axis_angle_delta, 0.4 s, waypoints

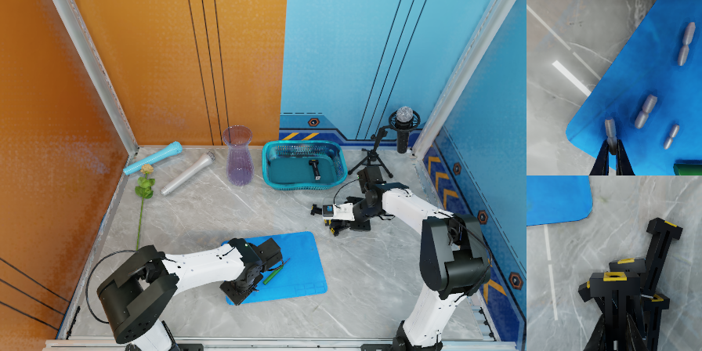R 380 -211 48, 23 29 -93, 97 -1 24, 16. L 168 115 23, 8 10 -99, 73 -69 -1, 7. Camera -132 55 900, 64 0 -77, 0 -100 1

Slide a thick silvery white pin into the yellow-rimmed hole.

right position: 0.1 0.7 4.2; rotation: -0.10 0.88 0.47 11.9; gripper: 0.0
left position: 0.5 -0.6 4.0; rotation: 0.01 -0.03 -1.00 19.2; gripper: 0.0
